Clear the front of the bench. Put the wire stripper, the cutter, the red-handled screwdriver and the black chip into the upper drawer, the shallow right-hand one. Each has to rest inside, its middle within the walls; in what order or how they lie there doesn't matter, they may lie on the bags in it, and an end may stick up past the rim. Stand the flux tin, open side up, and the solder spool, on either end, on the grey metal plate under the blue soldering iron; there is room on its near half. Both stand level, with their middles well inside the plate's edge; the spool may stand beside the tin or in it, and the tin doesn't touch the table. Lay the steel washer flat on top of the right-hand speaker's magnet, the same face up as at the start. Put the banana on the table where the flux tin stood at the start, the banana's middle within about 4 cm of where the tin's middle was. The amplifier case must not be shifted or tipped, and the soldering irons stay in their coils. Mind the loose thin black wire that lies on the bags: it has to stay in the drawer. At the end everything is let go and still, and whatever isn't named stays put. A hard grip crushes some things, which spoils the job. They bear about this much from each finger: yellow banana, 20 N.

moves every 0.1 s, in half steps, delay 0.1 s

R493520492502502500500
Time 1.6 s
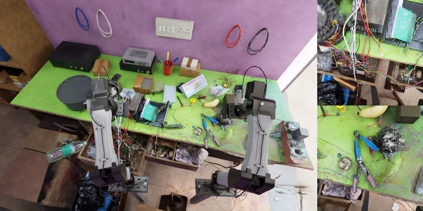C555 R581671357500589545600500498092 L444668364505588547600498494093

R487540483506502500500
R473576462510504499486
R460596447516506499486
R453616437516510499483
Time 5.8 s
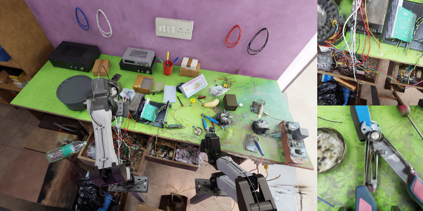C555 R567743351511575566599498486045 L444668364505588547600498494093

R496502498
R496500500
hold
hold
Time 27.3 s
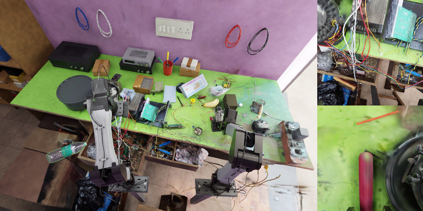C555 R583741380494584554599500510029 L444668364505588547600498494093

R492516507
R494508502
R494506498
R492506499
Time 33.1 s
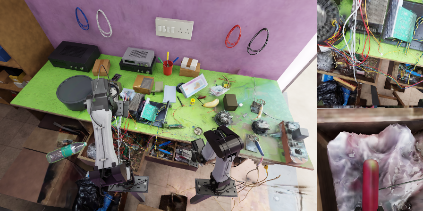C555 R539771338467591525529485594030 L444668364505588547600498494093

R490500495500492502500
R490498495500492502500
R490498495500492504500
R490498495500494504500
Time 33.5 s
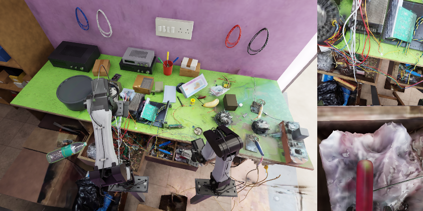C555 R539771338467591525529485594030 L444668364505588547600498494093

R490498495500492502500
R489498493500492502500
R490498495500494504500
R490498495500494504500
R490498495500492502500
R489500493500492502500
R490498495500494504500
R490498495500494502500
R489500493500492502500
R490498495500494502500
R489498493500494502500
R490498495500494502500
R489476493500496500500
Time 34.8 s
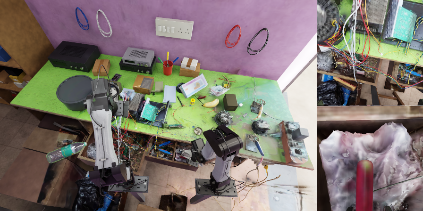C555 R539771338467591525529485594030 L444668364505588547600498494093

R489452491500498496500
R496402496500508494506
R495360518506516498506
R505336538510528505500
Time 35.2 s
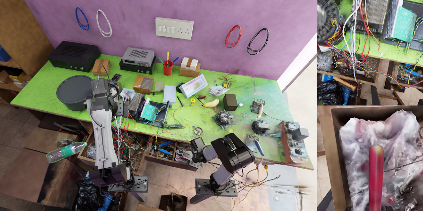C555 R544761329478597513531495595036 L444668364505588547600498494093

R511326563517534511500
R518326581515542513500
R522330589513544513500
R505358620511546511500
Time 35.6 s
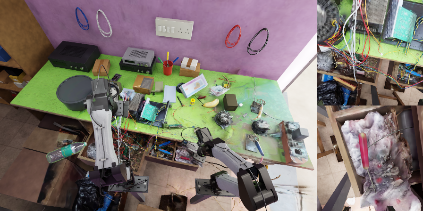C555 R549736335481597514550497587036 L444668364505588547600498494093

R486382647509546513500
R481434660505544512500
R487470659503540510500
R501504630503530510500
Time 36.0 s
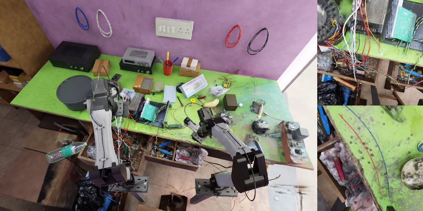C555 R547726357483597516568500574036 L444668364505588547600498494093

R512520613509520507500
R513514575511510507500
R508504556513504507500
R499484540515500507500
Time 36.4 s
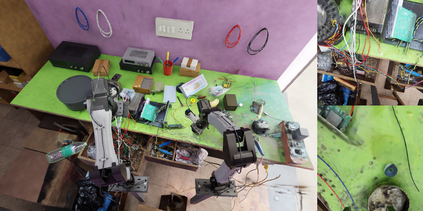C555 R551734369484597516575502566036 L444668364505588547600498494093

R494474534515498507500
R490472531515496507500
R490470529515496507500
R490470529515496507500
R490470529515496507500
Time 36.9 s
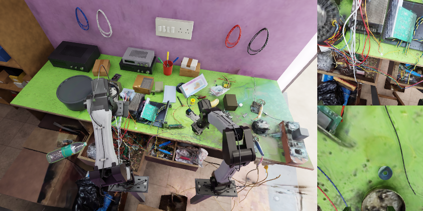C555 R551734370484597517575501566036 L444668364505588547600498494093

R492474523513498507500
R493482513508498505500
R496484506504498504500
R498486504
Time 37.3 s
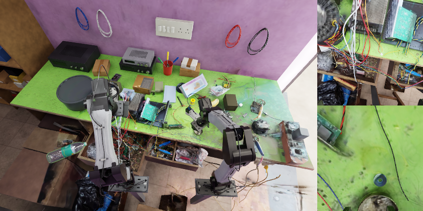C555 R550733373481596520574501567036 L444668364505588547600498494093

R498488504
R500494500
hold
hold
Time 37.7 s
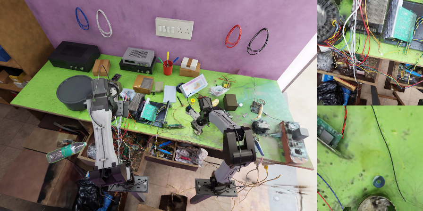C555 R550731373480596522574500567036 L444668364505588547600498494093

hold
R500518506
R501538514
R501552518
R503568508492502499500
R504570498490502499500
R503566492490500499500
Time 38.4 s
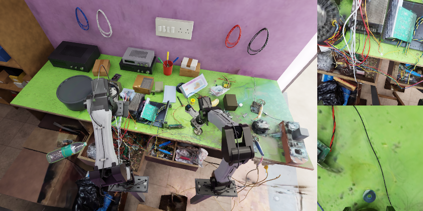C555 R549735379480594527574497567036 L444668364505588547600498494093

R505564484488500497500
R505564480486500497500
R504556478486500497500
R504548478488500497500
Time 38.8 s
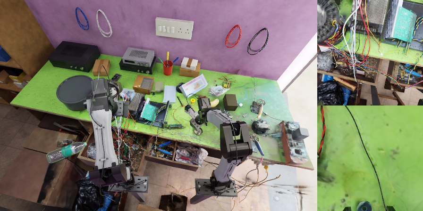C555 R549738380480594526574497567036 L444668364505588547600498494093

R504542478488500499500
R504542476488500499500
R504542476488500499500
R504542476488500497500
